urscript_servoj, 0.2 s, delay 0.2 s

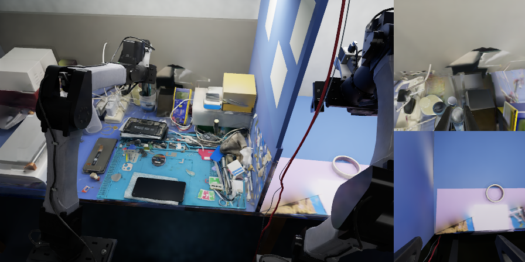R joints -13 75 98 -83 -6 -11, 276 -333 316, 49 1 -87, -1 -100 -1, 92. L joints -8 123 98 -6 -4 0, 615 216 173, 86 -4 -51, -8 -100 -4, 15. Camera -245 -62 709, 72 8 -69, 11 -99 0
servoj([-0.2228, 1.3143, 1.7130, -1.4551, -0.1027, -0.1889]) # right
rq_move(0) # right
servoj([-0.1420, 2.1395, 1.7138, -0.1045, -0.0780, -0.0080]) # left
rq_move(213) # left

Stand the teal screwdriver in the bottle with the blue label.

servoj([-0.1420, 2.2054, 1.5987, 0.1443, -0.0675, 0.0050]) # left
rq_move(223) # left
